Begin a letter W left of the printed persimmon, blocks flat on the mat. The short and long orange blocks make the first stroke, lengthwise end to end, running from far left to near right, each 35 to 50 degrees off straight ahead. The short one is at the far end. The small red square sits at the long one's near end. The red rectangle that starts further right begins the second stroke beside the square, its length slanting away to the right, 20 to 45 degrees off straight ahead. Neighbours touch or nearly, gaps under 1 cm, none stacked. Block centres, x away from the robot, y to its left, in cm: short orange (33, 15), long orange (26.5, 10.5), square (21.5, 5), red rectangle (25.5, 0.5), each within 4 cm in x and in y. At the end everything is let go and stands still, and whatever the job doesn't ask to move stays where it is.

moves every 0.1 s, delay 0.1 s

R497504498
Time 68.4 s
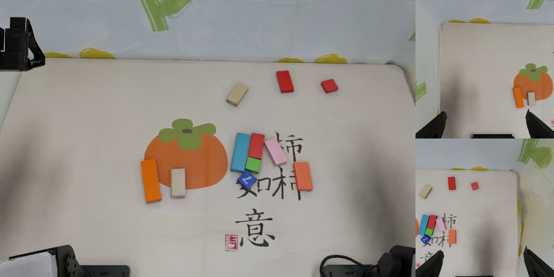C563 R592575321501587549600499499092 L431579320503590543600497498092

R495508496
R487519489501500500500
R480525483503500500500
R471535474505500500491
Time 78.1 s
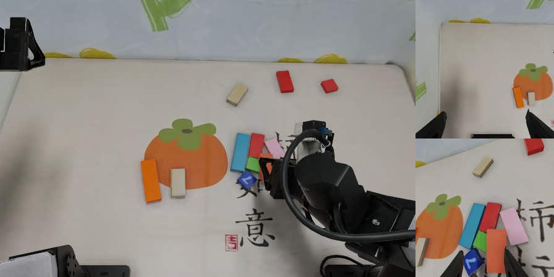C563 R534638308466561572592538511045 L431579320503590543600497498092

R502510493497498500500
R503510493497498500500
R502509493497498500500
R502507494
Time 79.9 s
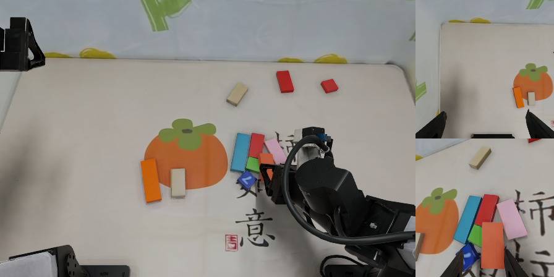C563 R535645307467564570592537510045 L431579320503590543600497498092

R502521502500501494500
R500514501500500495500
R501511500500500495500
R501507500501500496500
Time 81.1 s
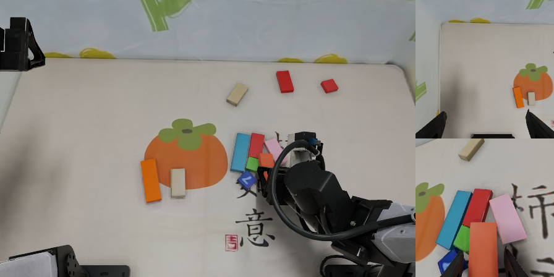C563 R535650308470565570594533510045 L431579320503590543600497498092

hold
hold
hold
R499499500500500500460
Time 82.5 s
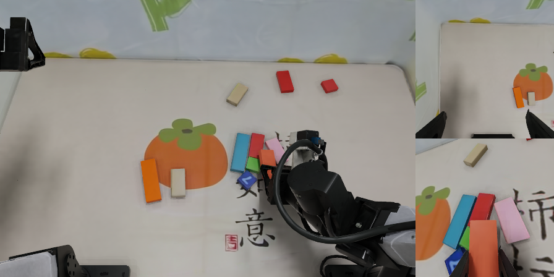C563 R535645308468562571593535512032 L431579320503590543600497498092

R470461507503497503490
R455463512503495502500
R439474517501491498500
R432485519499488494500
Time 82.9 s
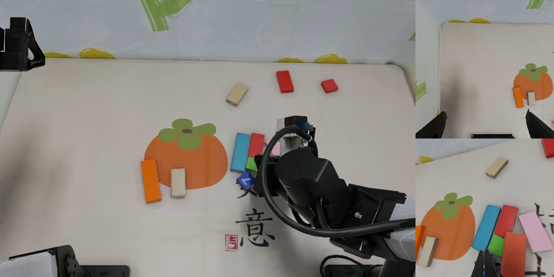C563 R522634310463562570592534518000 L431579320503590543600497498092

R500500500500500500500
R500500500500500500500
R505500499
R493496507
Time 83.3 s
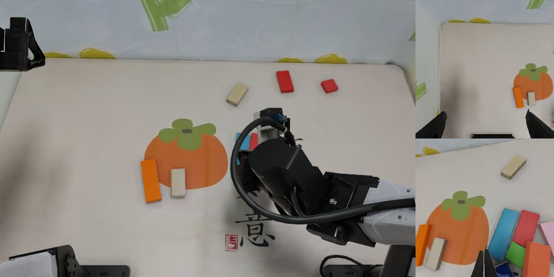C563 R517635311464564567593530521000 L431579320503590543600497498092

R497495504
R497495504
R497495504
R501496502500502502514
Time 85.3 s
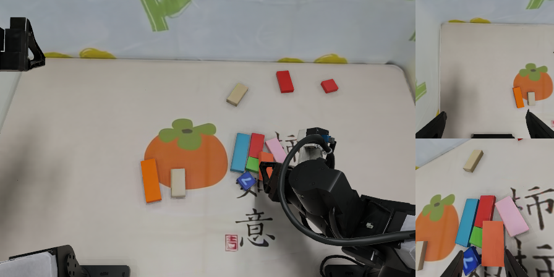C563 R535642306469564571590543500045 L431579320503590543600497498092

R503503499
hold
hold
hold
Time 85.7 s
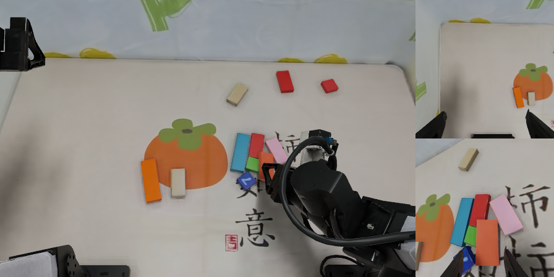C563 R536643306470564571590543499045 L431579320503590543600497498092

hold
R499504500
R498508501500499499500
R497515502
R496519502499499497500
R497518502499499497500
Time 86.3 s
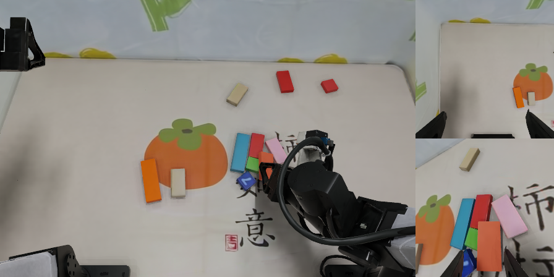C563 R535646308469563572589545499045 L431579320503590543600497498092

R498516501498499496500
R499510501499499497493
R498506501500499498493
R498502501
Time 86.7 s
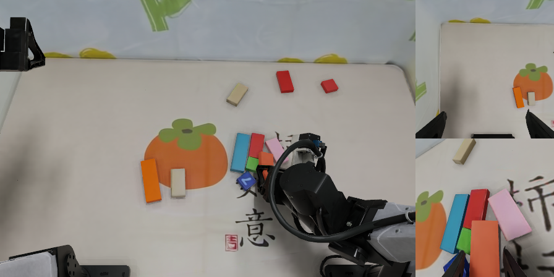C563 R534650308470564571590543499039 L431579320503590543600497498092

R499503500
hold
hold
hold
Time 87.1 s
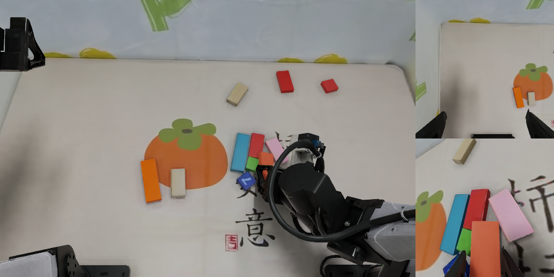C563 R534650308470564571590543499039 L431579320503590543600497498092

hold
R500500501500500499462
R500500501500500499462
R499499501500500499470
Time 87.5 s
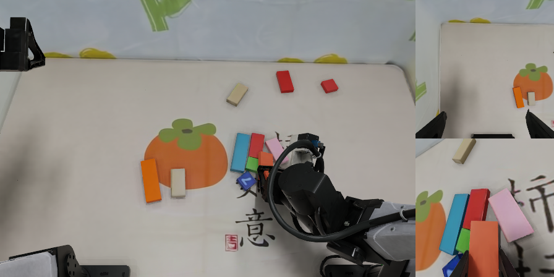C563 R534650308470564571590543499032 L431579320503590543600497498092

R499499501500500499470
R500499501500500499470
R498495502501500501490
R497490503502500503490
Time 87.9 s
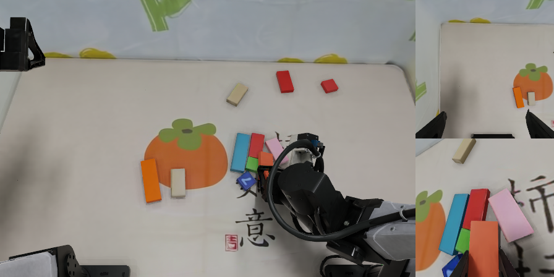C563 R534650308471565570591542499032 L431579320503590543600497498092

R497490503502500503490
R496491503502500503490
R496492502502500503490
R496492502502500502490
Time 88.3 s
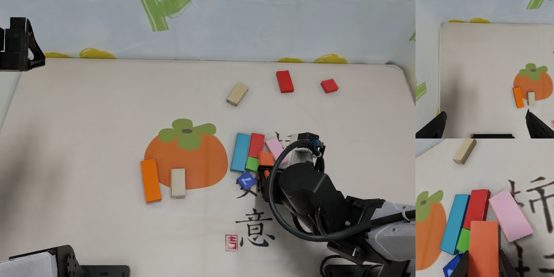C563 R534650308471565570591542499032 L431579320503590543600497498092

R497492503502500502490
R497492503502500503490
R497493503502500503490
R497495502
R497497501
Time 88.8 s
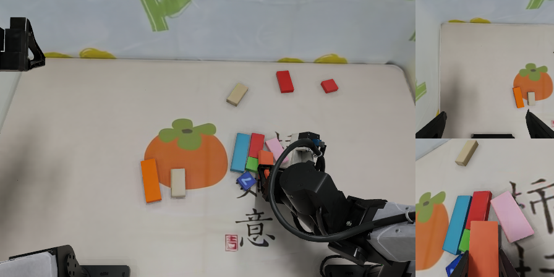C563 R534649308470563571590543500032 L431579320503590543600497498092

R498497501
R498498501
hold
hold
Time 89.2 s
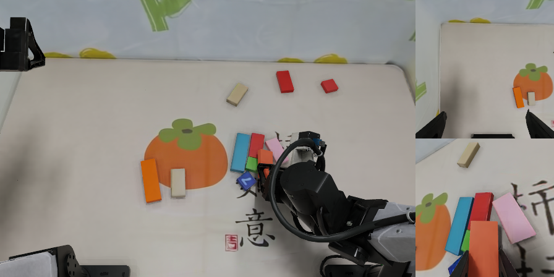C563 R533648309469563572590544500032 L431579320503590543600497498092

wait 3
R499496501501500501490
R498492501502500502490
R495481503504500505490
R494473505505500507490
R492471503504500505490
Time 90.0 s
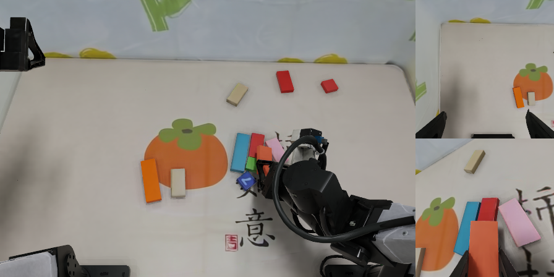C563 R531641310465557575587550502032 L431579320503590543600497498092

R489472500
R474478503500497498490
R458480507499494496490
R442489511498489492490
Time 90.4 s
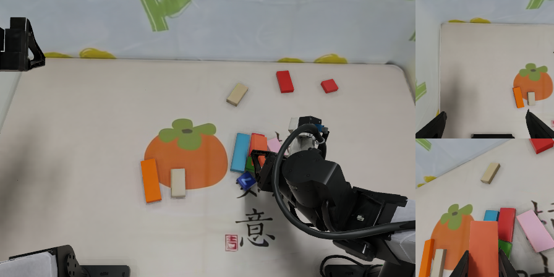C563 R524633312463556574587550506032 L431579320503590543600497498092

R436499512497484487490
R430505512498480484490
R427507510498477484490
R425507509499476484490
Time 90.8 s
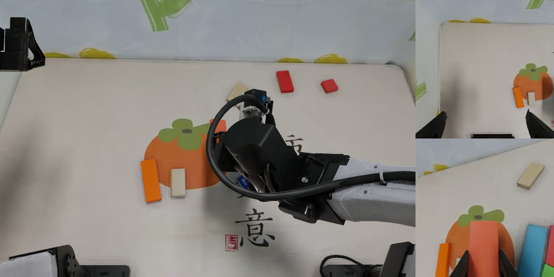C563 R501630319459563566590539519032 L431579320503590543600497498092

R425508508499475483490
R425508508501475483490
R424508508502475484490
R428510507502476485490
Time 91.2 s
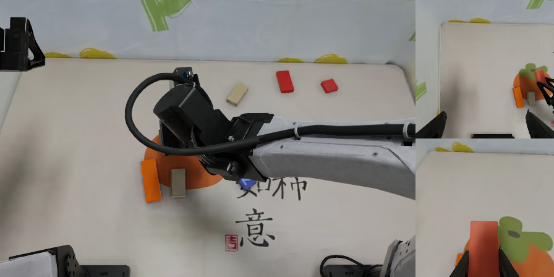C563 R473630326456570556588522542032 L431579320503590543600497498092

R430511506502476485490
R436516505503478486490
R438519504504479487490
R446528503503481488490
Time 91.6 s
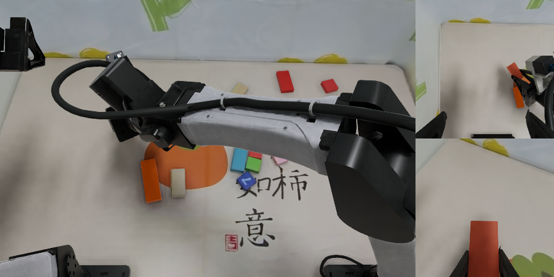C563 R452630332454574550580510559032 L431579320503590543600497498092

R452534502502483489490
R461542501501487491490
R466547500500491493490
R476548497499494494490
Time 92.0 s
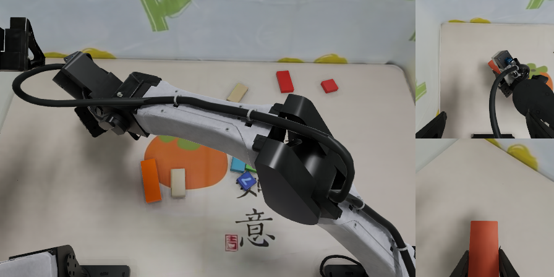C563 R439639337454575548574503567032 L431579320503590543600497498092

R483546495498495496490
R489540493498496496490
R491534493498497497490
R493528492498498497490
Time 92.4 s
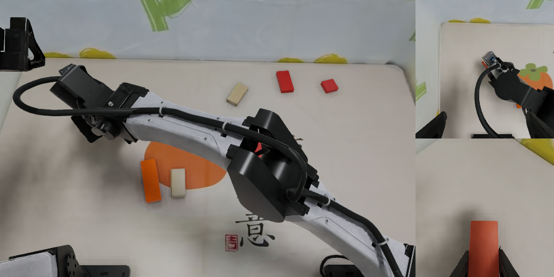C563 R436646338454575547573502569032 L431579320503590543600497498092

R495526491498498497490
R496523490498498497490
R498522490498498497490
R498520490498498497490
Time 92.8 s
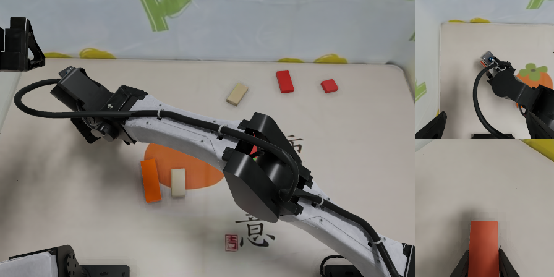C563 R435647338454575547573502569032 L431579320503590543600497498092

R498520489498498497490
R498521489497498497490
R498521489497498497490
R498519490498498497490
R499512493498499498490
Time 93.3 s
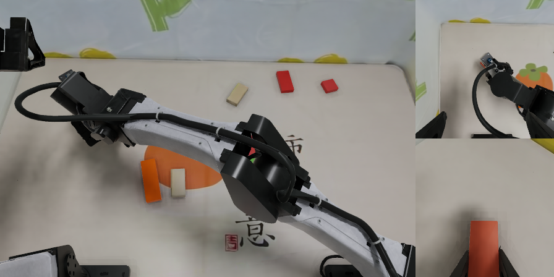C563 R435651336455577546572501570032 L431579320503590543600497498092

R500504497
hold
hold
hold
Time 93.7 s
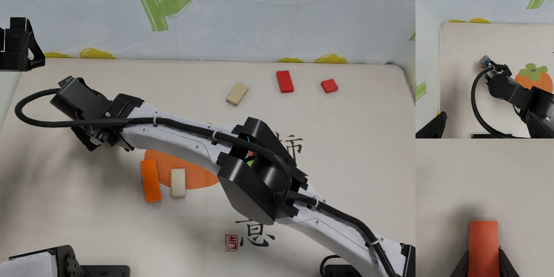C563 R434652335455577545571501570031 L431579320503590543600497498092

hold
hold
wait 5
R501501501500500500536
R501501501500500500536
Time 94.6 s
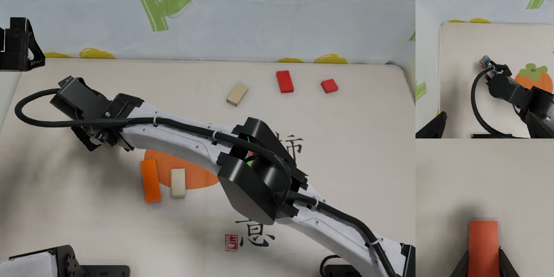C563 R434652335455577545571501570051 L431579320503590543600497498092

R501500501500500500528
hold
R500495501
R500491501501500501500
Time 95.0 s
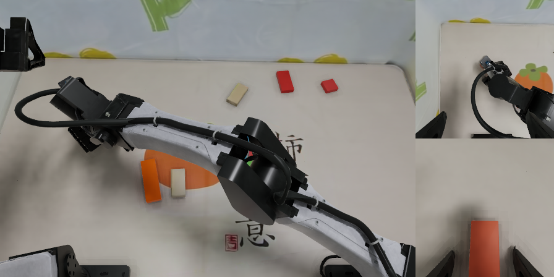C563 R434652335455577544571501570066 L431579320503590543600497498092

R497479502502500503500
R496469503502500504500
R503459498502501504500
R508450494502503504500
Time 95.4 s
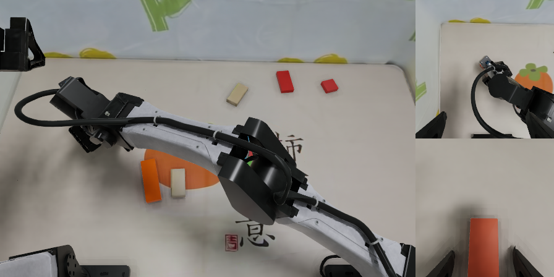C563 R435652335456578544571501570066 L431579320503590543600497498092

R523446482500509502496
R533441472498515501500
R543446462497521499493
R547454455496525499495
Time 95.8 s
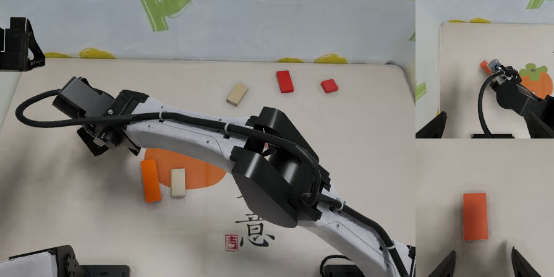C563 R449644324468585542580500560060 L431579320503590543600497498092

R551466454496527499494
R554474456495529499500
R550480461495528500500
R544483466496527502500
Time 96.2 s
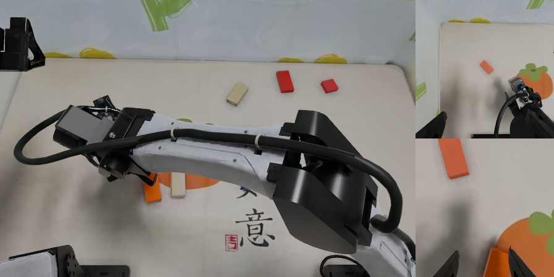C563 R466644308487591539592496539055 L431579320503590543600497498092

R532489474499521504500
R523495480501516505500
R512495490502510505500
R504493497503507505500
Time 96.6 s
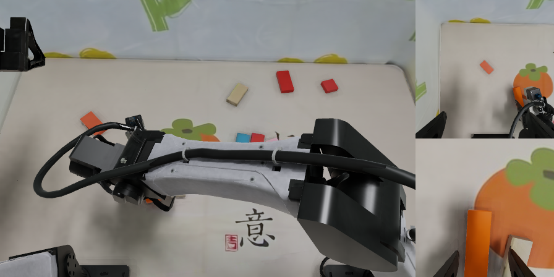C563 R474648301494593537596496526055 L431579320503590543600497498092

R499485501504504505500
R499484501504502504500
R500484501504501504500
R499484501504501503500
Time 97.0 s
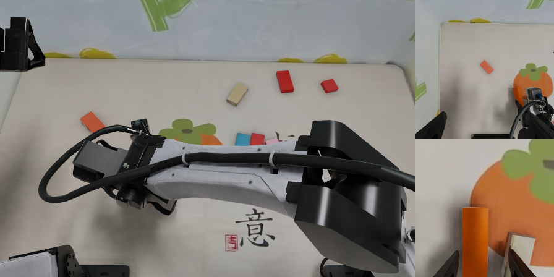C563 R473648301493593537597498523055 L431579320503590543600497498092

R500484501504501503500
R499483501504500503500
R500483501504500503500
R499486501503500503500
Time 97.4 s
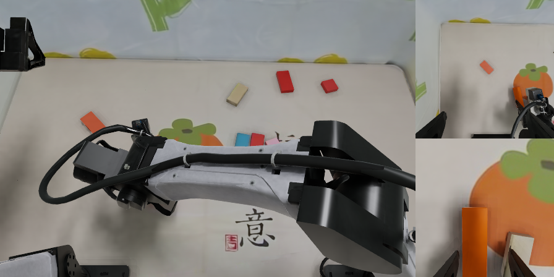C563 R474646301492592539597499523055 L431579320503590543600497498092

R499492501
hold
R501503500
R500502499
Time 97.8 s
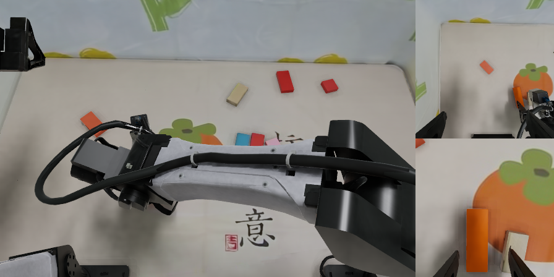C563 R473644301491591540597500523055 L431579320503590543600497498092

R500502500
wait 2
R498507500
R496512500
R494520501
R494529502
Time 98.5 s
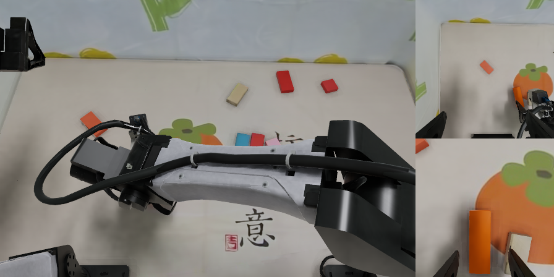C563 R471644302487590541597503523055 L431579320503590543600497498092

R496532501499500496500
R499531500499500495500
R499522501499500497500
R499515501
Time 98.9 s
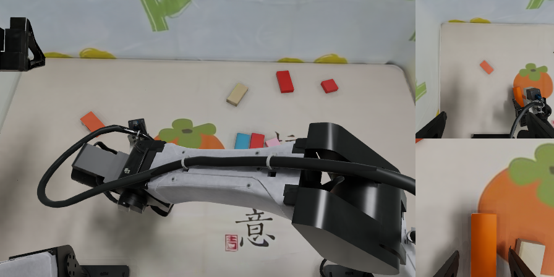C563 R470649302488590541597502523055 L431579320503590543600497498092

R501514500
R502515500499500497500
R502515500499500497500
R502515500499500496500
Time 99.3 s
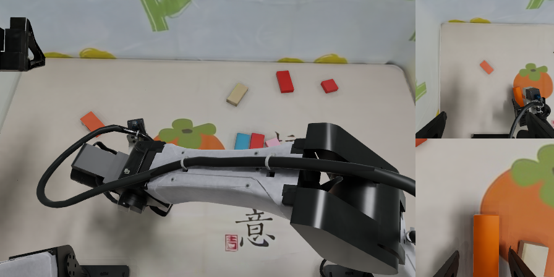C563 R470649302488590541597503523055 L431579320503590543600497498092

R502513500499500497500
R501508500
hold
R499499501
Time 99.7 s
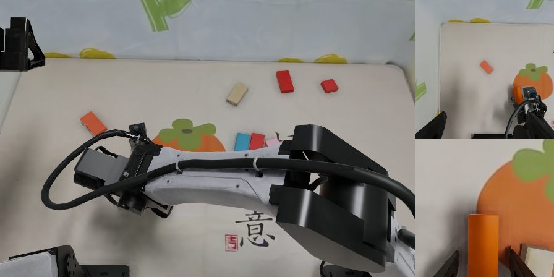C563 R471653302491591540597500523055 L431579320503590543600497498092

hold
R499499501
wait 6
R499499500500500500460
R499499501500500500460
R499499501500500500466
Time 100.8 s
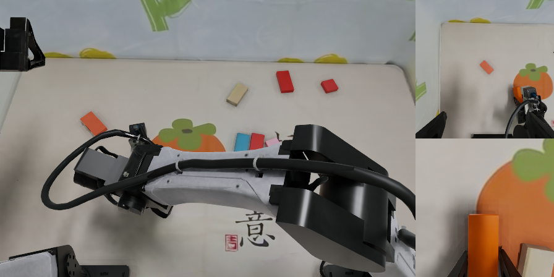C563 R470652302490591540597500523031 L431579320503590543600497498092

R499500500500500500470
R500500500500500500470
R501500500500500499470
R500496500500500500490
R499491501501500501490
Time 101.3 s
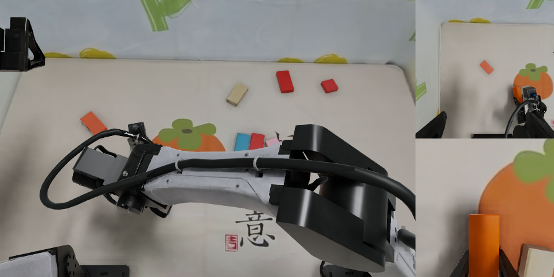C563 R470652302490591541597501523032 L431579320503590543600497498092

R497481501501500503490
R496470501502500505490
R494461503502497505490
R493452505502493505490
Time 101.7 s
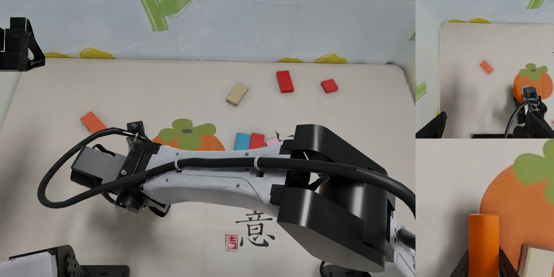C563 R470651302491591540597500523032 L431579320503590543600497498092

R479451515501484505490
R467454524501476504490
R459472532500468502490
R459500534500463496490
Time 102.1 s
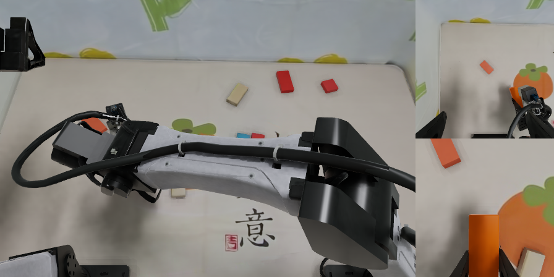C563 R457635311475588540590505544031 L431579320503590543600497498092

R471533525499465492490
R479548515498469491490
R484539508498478495490
R484526508498486499490
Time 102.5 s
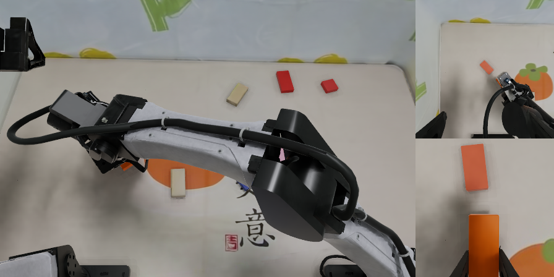C563 R452649317475591533576498565031 L431579320503590543600497498092

R486512509499492502490
R487505511499496503490
R491502510499498502490
R494501507
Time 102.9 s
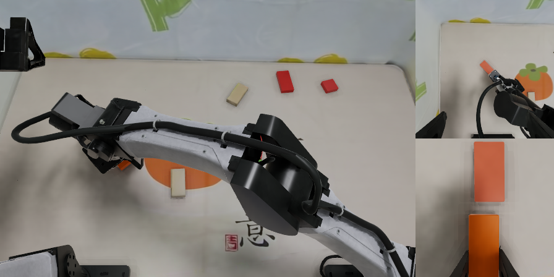C563 R447652320472590532573498569031 L431579320503590543600497498092

R498502503
R500502502
R501502501
R502502501
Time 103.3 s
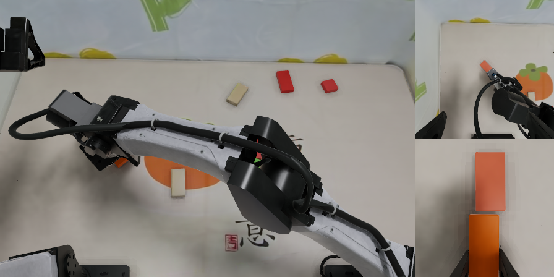C563 R446652320472590532572498569031 L431579320503590543600497498092

R502502501
R502502501
R502502501
hold
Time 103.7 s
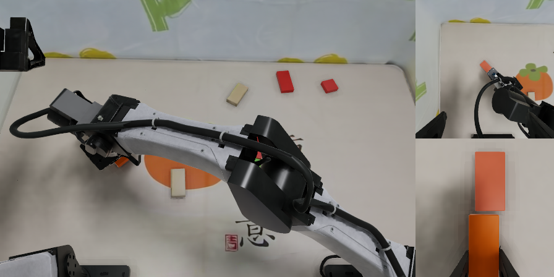C563 R447652321471591531572499569032 L431579320503590543600497498092

hold
hold
hold
hold
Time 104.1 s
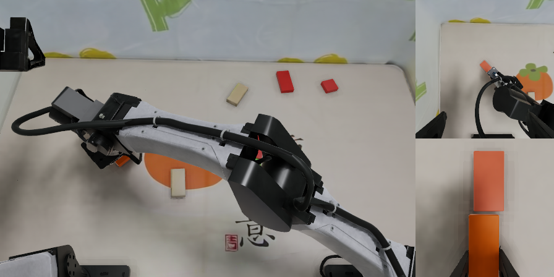C563 R447653321471591530572500569032 L431579320503590543600497498092

hold
R500500499500500500536
R500500500500500500536
R500499500500500500528
hold
R499494500
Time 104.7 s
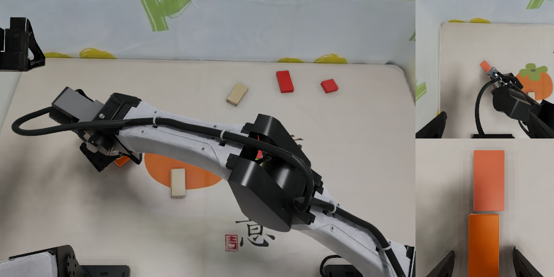C563 R447653321472591530572499569066 L431579320503590543600497498092

R498488500501500502500
R495476502502500504500
R495466502502500505500
R506454503502499505500
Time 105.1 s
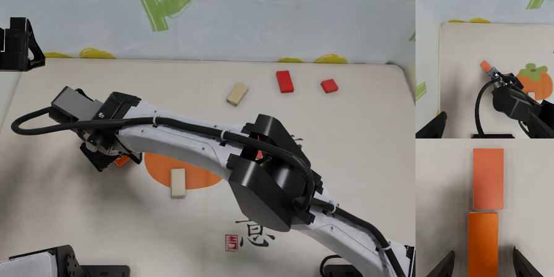C563 R447652321473591530572499569066 L431579320503590543600497498092

R515444504502498506500
R538441509502494505500
R552440516502491505500
R565452521501485503500
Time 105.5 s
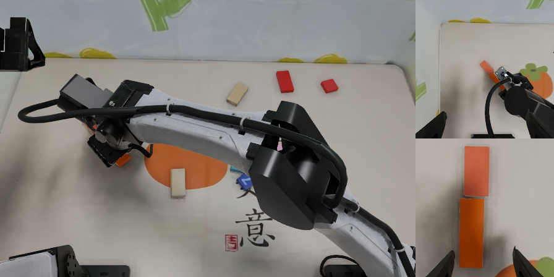C563 R458643322471592527569500572066 L431579320503590543600497498092

R570467522500481502500
R572479519500476500500
R571484516499473500500
R568483515500472501500
